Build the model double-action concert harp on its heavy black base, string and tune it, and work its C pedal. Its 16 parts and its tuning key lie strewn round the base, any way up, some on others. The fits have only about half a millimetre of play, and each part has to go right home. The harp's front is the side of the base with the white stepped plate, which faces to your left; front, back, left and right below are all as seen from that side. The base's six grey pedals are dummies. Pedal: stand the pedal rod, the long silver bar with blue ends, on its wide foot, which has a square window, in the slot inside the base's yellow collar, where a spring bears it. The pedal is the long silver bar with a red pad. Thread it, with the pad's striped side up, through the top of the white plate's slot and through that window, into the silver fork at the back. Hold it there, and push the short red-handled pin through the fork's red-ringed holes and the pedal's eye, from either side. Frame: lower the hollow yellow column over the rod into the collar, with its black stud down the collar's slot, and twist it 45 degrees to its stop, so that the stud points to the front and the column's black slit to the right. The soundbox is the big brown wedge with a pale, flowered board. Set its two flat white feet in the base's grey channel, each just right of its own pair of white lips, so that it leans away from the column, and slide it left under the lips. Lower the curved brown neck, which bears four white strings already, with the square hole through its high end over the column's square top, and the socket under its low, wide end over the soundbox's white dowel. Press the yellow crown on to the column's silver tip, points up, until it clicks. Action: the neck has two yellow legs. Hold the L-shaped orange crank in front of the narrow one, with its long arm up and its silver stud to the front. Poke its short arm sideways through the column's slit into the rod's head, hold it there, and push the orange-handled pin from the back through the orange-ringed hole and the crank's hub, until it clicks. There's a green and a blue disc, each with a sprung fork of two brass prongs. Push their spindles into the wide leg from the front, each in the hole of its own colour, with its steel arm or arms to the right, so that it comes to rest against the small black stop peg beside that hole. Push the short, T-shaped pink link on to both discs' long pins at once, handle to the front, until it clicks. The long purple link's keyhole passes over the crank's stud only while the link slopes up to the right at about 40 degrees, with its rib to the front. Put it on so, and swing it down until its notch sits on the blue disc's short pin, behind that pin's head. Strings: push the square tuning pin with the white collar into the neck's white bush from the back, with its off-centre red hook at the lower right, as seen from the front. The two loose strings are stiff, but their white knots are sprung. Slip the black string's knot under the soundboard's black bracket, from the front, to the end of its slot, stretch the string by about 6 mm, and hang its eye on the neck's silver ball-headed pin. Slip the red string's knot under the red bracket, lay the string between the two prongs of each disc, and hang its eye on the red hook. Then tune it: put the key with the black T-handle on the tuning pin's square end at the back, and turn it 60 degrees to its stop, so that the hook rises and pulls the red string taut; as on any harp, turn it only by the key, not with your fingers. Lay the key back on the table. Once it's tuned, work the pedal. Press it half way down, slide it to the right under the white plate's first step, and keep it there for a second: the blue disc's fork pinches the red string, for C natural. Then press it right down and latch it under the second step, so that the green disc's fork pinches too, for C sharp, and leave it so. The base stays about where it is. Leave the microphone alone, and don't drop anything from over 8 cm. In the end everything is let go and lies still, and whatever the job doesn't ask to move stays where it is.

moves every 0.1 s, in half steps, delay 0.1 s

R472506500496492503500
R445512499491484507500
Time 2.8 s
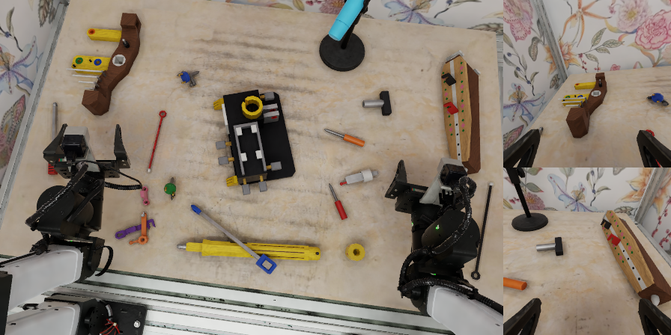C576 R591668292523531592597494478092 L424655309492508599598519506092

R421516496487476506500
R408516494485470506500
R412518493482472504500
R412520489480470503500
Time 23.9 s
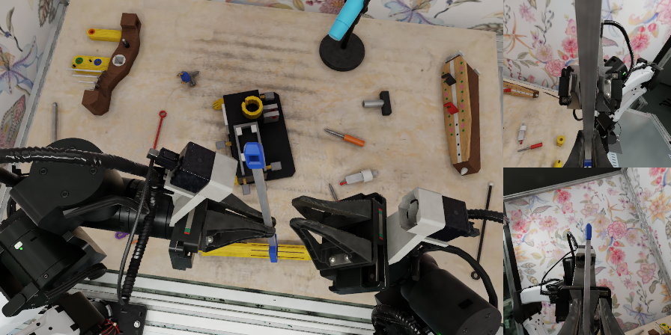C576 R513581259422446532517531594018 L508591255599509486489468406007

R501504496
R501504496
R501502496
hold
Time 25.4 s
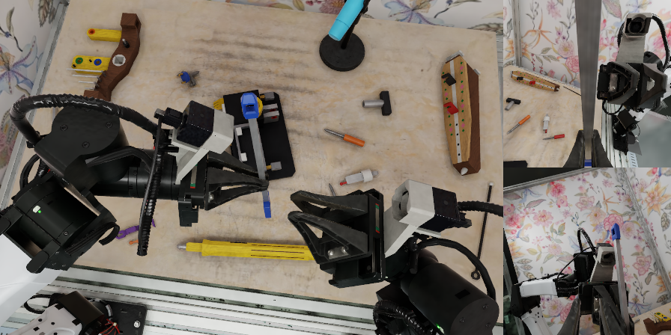C576 R512586262419453535520534592018 L506600270599515497502468405006

R481554543491504475500 L498536563509494505494
R483552541491502475500 L498530563511496505494
R485550542493500475500 L499524567514496502494
R485558552490500471500 L499532583515494504494
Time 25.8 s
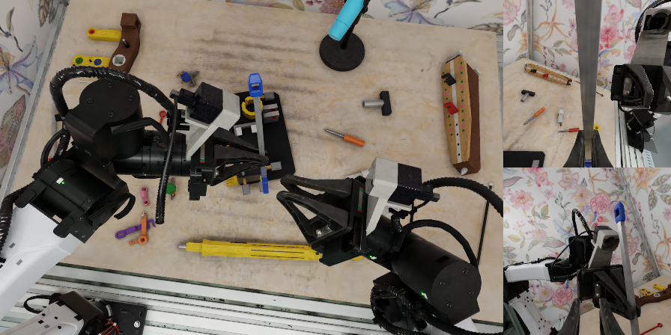C576 R511596268415467540526539588018 L506608280598519501507470405007

R485546540493500477500 L500526564512496502494
R487548538491498477500 L500526563512498502494
R489550540491496477500 L499522567516498502494
R490560550488496473500 L499532585518496502494
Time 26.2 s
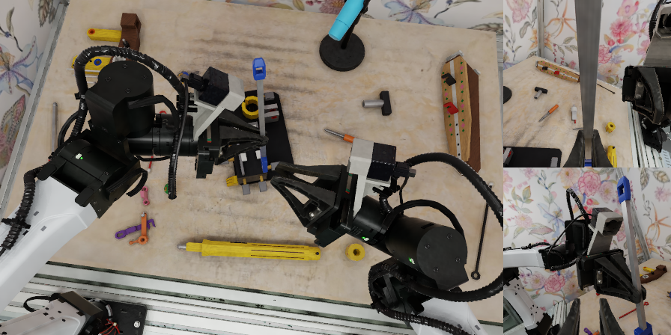C576 R510605275411480542531542585018 L507615289597522505511473404006

R491548538491498479500 L497526567514498502494
R491550536489496479500 L497530565514500502494
R493554537489494477500 L497526569518500502494
R494564549485494476500 L497534581523500503494
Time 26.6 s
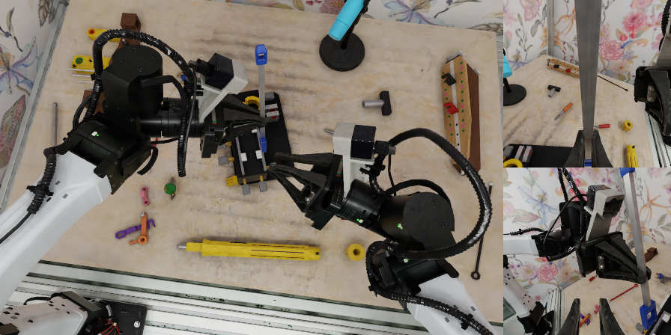C576 R509616282409495542535546582018 L507621300597524509514479403006

R495550537489494481500 L496530563516500502494
R495554535487492481500 L492534562516500502494
R495556535485490482500 L491532566520502501494
R496566547483490480500 L489540582525500503494
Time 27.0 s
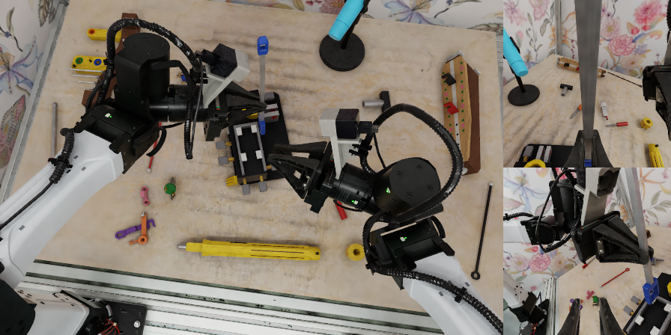C576 R510624287409506541538550578018 L507627308596526511515485402006

R496552533488492483500 L488532564518502502494
R496556531486492484500 L487534554516502502494
R498558533486490484500 L484530550516502502494
R500568546482490484500 L484536559518500502494
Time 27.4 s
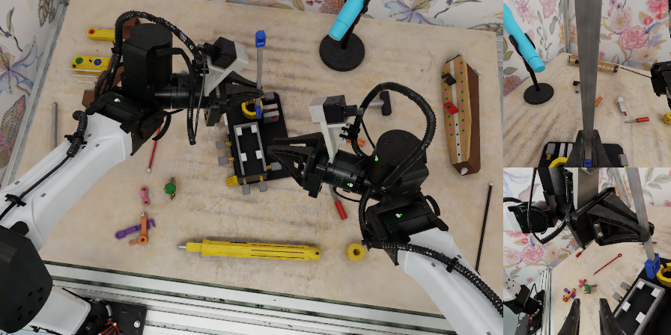C576 R510634293409517538541555573018 L505634317595527514517493402006

R500556534486492488500 L484530547512500500494
R502560528484490488500 L486532534508500501494
R502560530486490488500 L489530526
R504568542484488488500 L491534525
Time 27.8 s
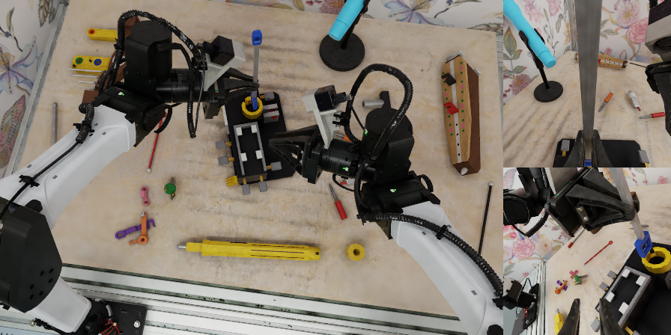C576 R511644299410527533543560568018 L504638322595527517518498402006

R504554530489490489500 L489534522
R505560526487490492500 L490538515
R506560527487490492500 L491536511
R507566537487490492500 L491540507
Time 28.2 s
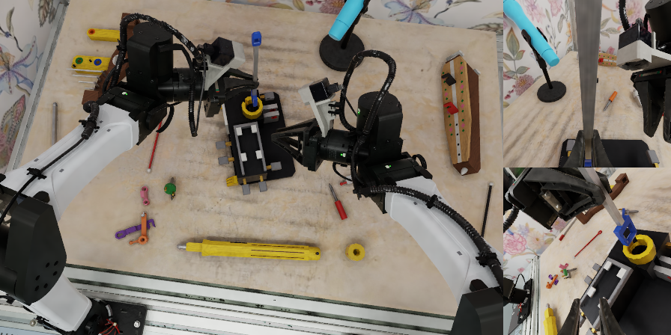C576 R513653304411535529545563563018 L504640324595526518518501402006

R511578541485490492500 L491542507
R513578535485488492500 L491536505
R507558523489488495500 L491528507
R506550515492488497500 L491524505
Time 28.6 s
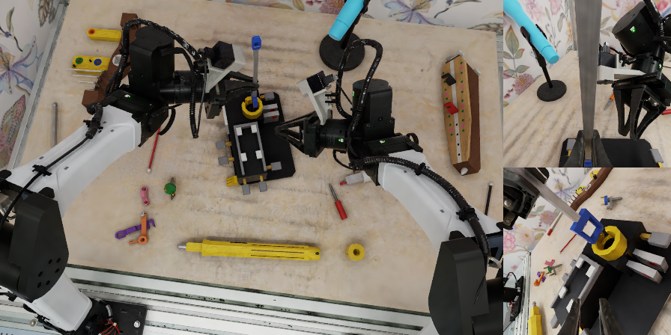C576 R516665312413542525548566558018 L504643325595526518518502402006

R504542514494490499500 L491524505
R502536514496490499500 L491526505
R502536514496490499500 L491524505
R501532510498490500500 L494514501
